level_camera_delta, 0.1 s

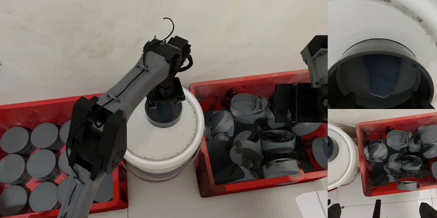R 265 415 215, -2 89 45, 100 2 1, 92. L 3 667 349, 2 100 1, 97 -2 23, 65. Camera 718, 0 90 44, 100 0 0

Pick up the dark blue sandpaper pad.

L498532493498499502499
